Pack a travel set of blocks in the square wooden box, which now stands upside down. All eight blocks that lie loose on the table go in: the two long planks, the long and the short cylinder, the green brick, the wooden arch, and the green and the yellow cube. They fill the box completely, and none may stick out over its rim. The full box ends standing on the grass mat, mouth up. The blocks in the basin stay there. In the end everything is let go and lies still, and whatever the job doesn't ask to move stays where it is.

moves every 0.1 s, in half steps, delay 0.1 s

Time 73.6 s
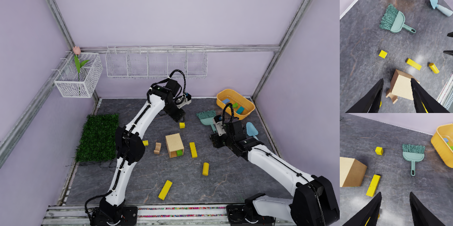C550 R555690366476572565594500535055 L508684390547587513551485415054

L485576563541570462500
L495578554537558466500
L503572550535548470500
L516572532525536474500
L521576516516528479500
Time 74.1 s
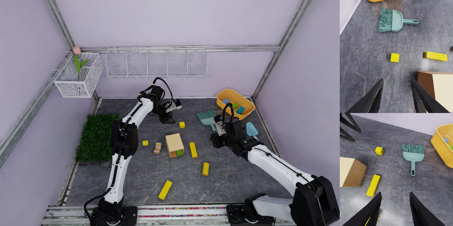C550 R555690366476572565594500535055 L501701402562577512523496403054

L525552504509520483500
L523528498506514486500
L519504496505510487500
L517492495502508487500
L516492493500506489500
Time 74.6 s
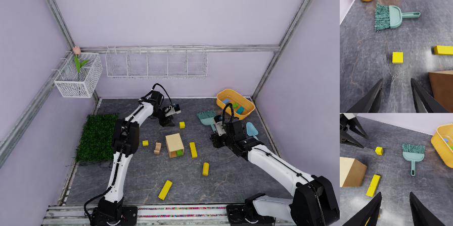C550 R555690366476572565594500535055 L503708403565575511516500401054

L514494492499506490500
L512496492499504493500
L509498492497504494500
L504500493
L502500496
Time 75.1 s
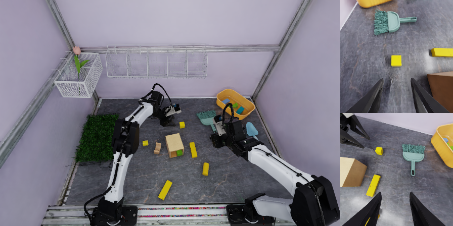C550 R555690366476572565594500535055 L504707402569572509514499401054

hold
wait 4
L517522506500498503500
L535540514501498501500
L543552517
L547552519
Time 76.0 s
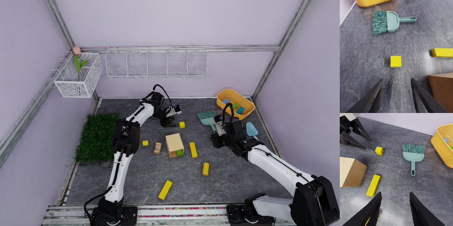C550 R555690366476572565594500535055 L507713402569572507513497401054

L542536518504496502500
L533522521507496502500
L520504525508496500500
L511496523508496500500
L506492521507496502500
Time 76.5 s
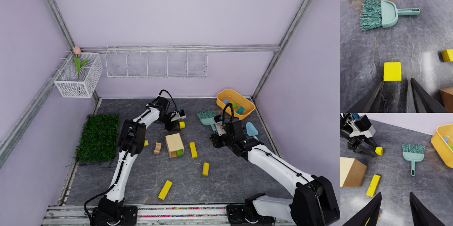C550 R555690366476572565594500535055 L512720402569572505512495401054

L506492519507496502500
L505492517507496502500
L504496513506496503500
L504496513506496503500
L504496510
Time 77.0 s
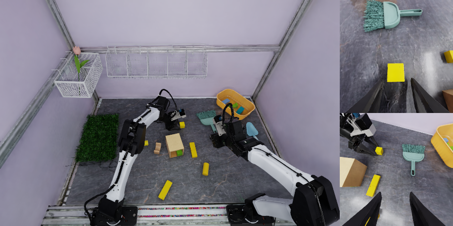C550 R555690366476572565594500535055 L512719404569572507513497401054

L504496507
hold
hold
hold
hold
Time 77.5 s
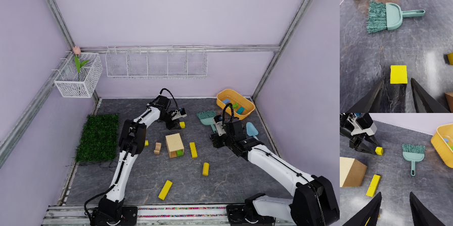C550 R555690366476572565594500535055 L513719405568572509514499401054

L500502497499500499463
L500502497499500499463
L496504493494498500479
L493508484489498502489
L496448498496488501489
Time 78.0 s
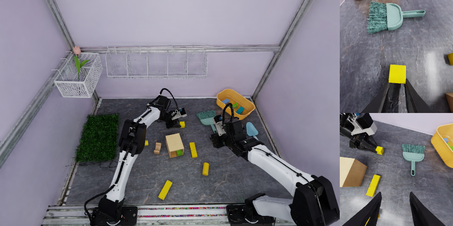C550 R555690366476572565594500535055 L513719405568572509515499401028

L497384514504480499489
L492334494506460500490
L485286473510444499490
L481264438513424496490
L478272427516408493490
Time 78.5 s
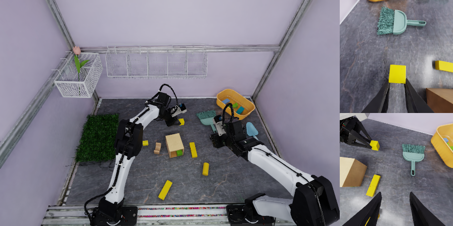C550 R555690366476572565594500535055 L511699399562575523537497407028

L469336406513394493490
L459394391507382493490
L450450379502376493490
L448470379503374492490
L453482388509378489490
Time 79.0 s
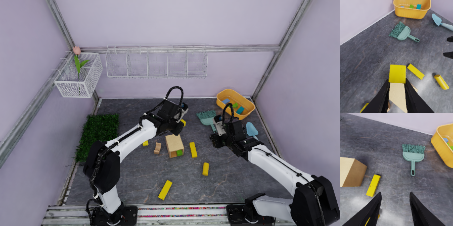C550 R555690366476572565594500535055 L510680370538576554582500443028

L453490394512382486490
L454532404510392490490
L452568411510402496490
L449594425508414500490
L453612435507424504490
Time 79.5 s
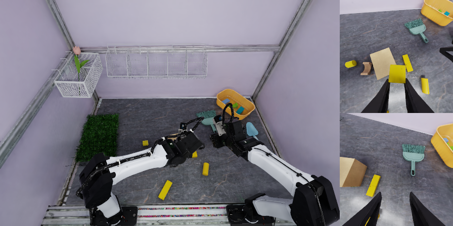C550 R555690366476572565594500535055 L512688346508574567600496492028

L456608450508438506490
L466594463511450503490
L462582486511464506490
L458576501511474509490
L455550520511482509490
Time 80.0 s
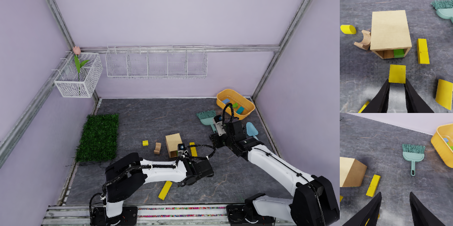C550 R555690366476572565594500535055 L509711337488575565598500518028

L458526531511486509490
L468500530511492506490
L469492526511494506490
L473492515510496510490
L470492509508498512490
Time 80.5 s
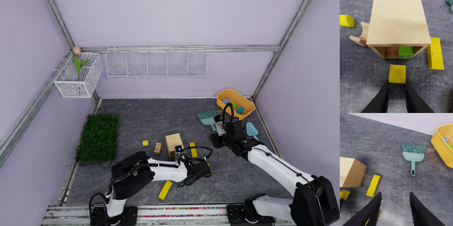C550 R555690366476572565594500535055 L508715340486575565597499523028

L470490509508498512490
L470490509508498512490
L474492508507498510490
L481490506505498509490
L487490504
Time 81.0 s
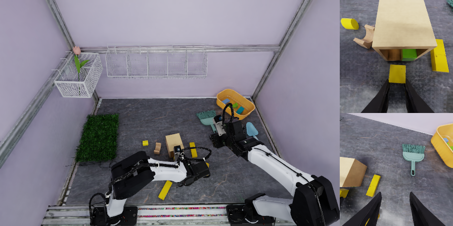C550 R555690366476572565594500535055 L505715341483572567597501524028

L493494501
L497496500
L500496500
L501496499
L501496499
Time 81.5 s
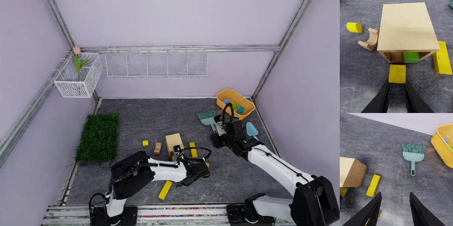C550 R555690366476572565594500535055 L504715341481571568597503524028

L503496500
L504496499
L504496499
L503496500
L503498500
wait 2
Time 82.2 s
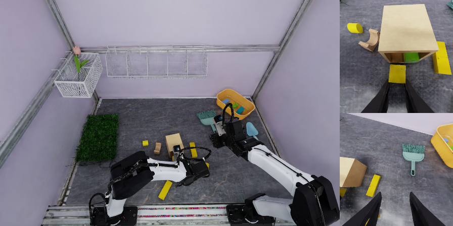C550 R555690366476572565594500535055 L504714341481571568597503524028

hold
L500504506499492499490
L497508511497484497490
L498508513497486497490
L498514510497490500490
L494522503496494504490
L497524500496496504490
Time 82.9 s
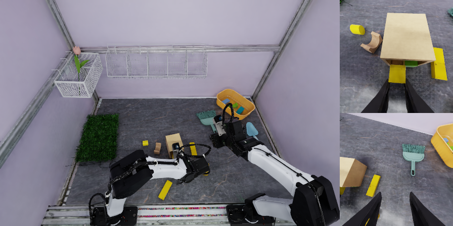C550 R555690366476572565594500535055 L504712343479571567596500529028

L497522500496496504490
L500522500496496504490
L500522500
L500522500
L499518499
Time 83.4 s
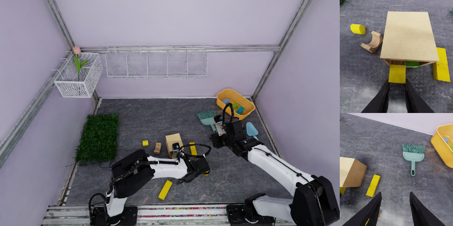C550 R555690366476572565594500535055 L504714343478571566595502530028

L499510499
hold
hold
hold
hold
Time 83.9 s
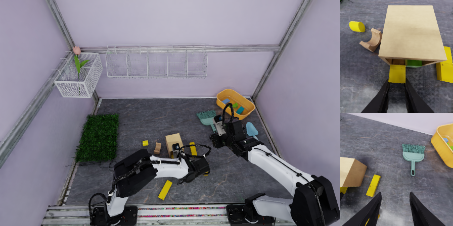C550 R555690366476572565594500535055 L504715343477572565595503531028

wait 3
L501500507501502499490
L502498517
L501502524
L498506527
L496508525
L495512524499502501490
L495510515
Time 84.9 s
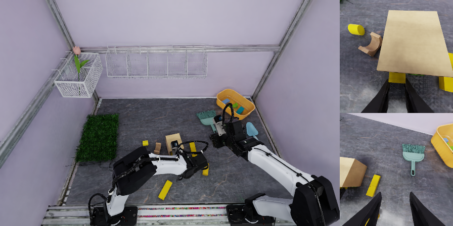C550 R555690366476572565594500535055 L502715348476572565595502532028

L497510506
L503504500
L503504500
hold
hold
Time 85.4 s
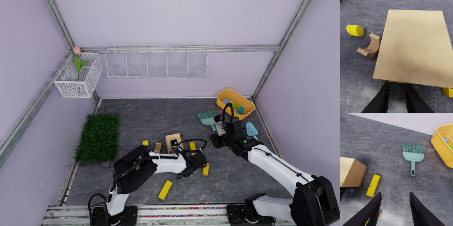C550 R555690366476572565594500535055 L501716349475572564595503532028

hold
hold
hold
L497504497
hold
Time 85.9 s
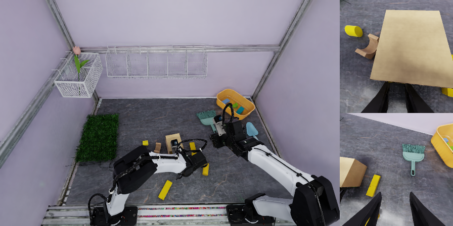C550 R555690366476572565594500535055 L502716349476572565595503531028

hold
hold
hold
hold
L493500496500500503517
L486500494498498504517
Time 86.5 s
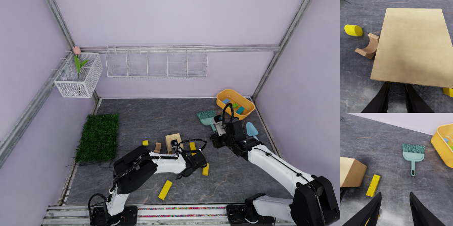C550 R555690366476572565594500535055 L502717349476572565595504531031

L507472490500506500513
L531442490503514494500
L515420486503530492511
L495402483506546489511
L450406487505558490506
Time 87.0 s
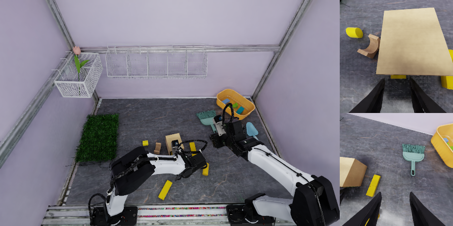C550 R555690366476572565594500535055 L500712346482573566598505521053

L429424495504564493500
L422446516507558493500
L428456526513552491500
L455472528513542491500
L476486527512536492500
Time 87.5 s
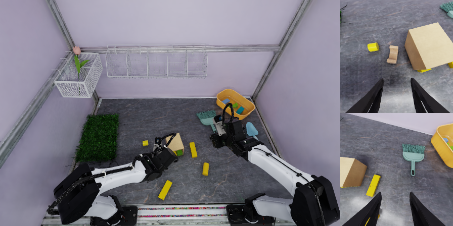C550 R555690366476572565594500535055 L478704346502573568600503494053

L495500524506528495500
L496510520503520497500
L507496516506514495500
L516486515509510492500
L521480513507508490500
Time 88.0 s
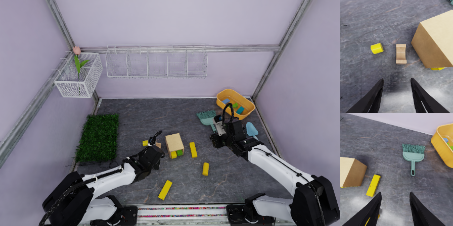C550 R555690366476572565594500535055 L474709347507575566599505484053

L518480513507504490500
L514480512507504490500
L512480513507502490500
L511482512506502492500
L510484507506500495500
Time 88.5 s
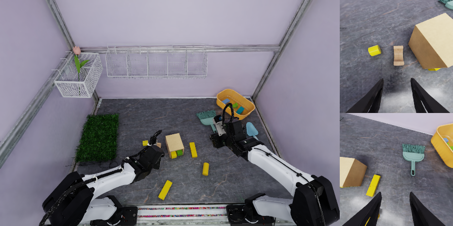C550 R555690366476572565594500535055 L475708348510573567598503482053

L507486504504500496500
L504488504
L503492503
L501496501
hold
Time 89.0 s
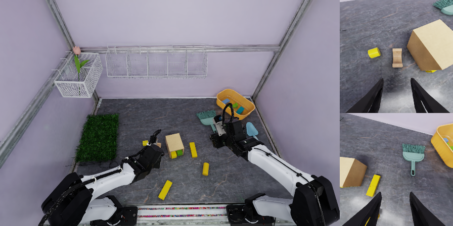C550 R555690366476572565594500535055 L476707349511572568598502482053

hold
L509512522504500496500
L518524543507500493500
L518546549504498496500
L513560543
L507552531499500501500
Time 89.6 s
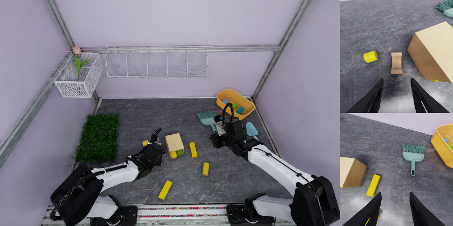C550 R555690366476572565594500535055 L477712355511571569599501484053

L502546526499500501500
L500530514
L501518507
L503510503
L500512500
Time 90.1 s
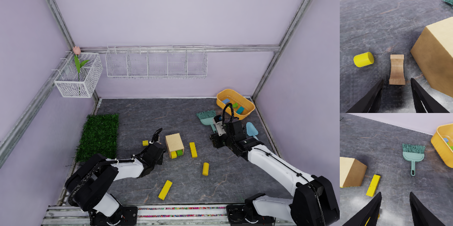C550 R555690366476572565594500535055 L478716358510571570599501485053

L499514499
L497514497
L496514496
L497510497
L497506497
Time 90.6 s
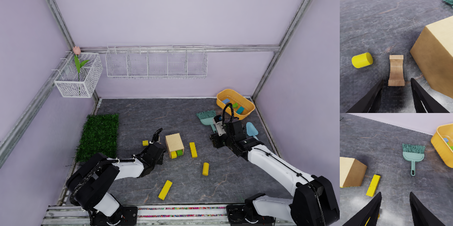C550 R555690366476572565594500535055 L478717358511571569599501484053

L497504497
L497502497
L499502499
hold
L497502497
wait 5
L500500500500500500464
L500500500500500500464
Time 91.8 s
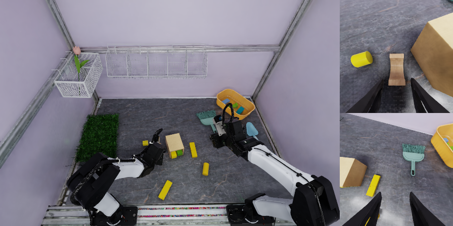C550 R555690366476572565594500535055 L478718358510572569599501484038

L489512488493500507479
L478524477485500511489
L475482474485496511489
L473438474487492509489
L480392470491486508490
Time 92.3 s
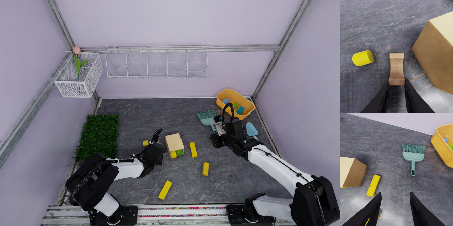C550 R555690366476572565594500535055 L476716355508575566599504484029

L497356476498482504490
L505344470501472501490
L507352458501466501490
L523386440498460504490
L541412429498458504490
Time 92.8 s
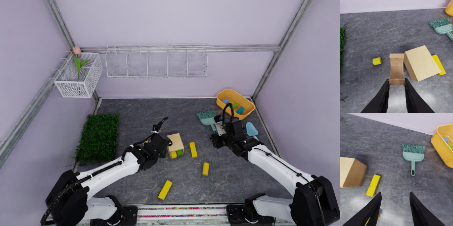C550 R555690366476572565594500535055 L483685352505571570600498495029

L556458423498458504490
L556494423501458504490
L549528432504460502490
L549540444507462496490
L541568456509466495490
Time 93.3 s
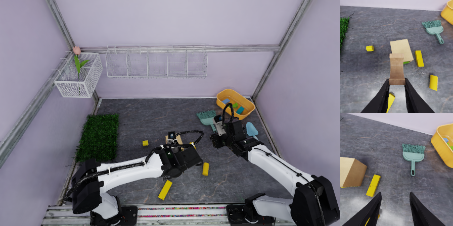C550 R555690366476572565594500535055 L501686336494573568600498510029

L539592463509472497490
L526610473508480500490
L520618481507486504490
L503598500508490506490
L498572515508494506490
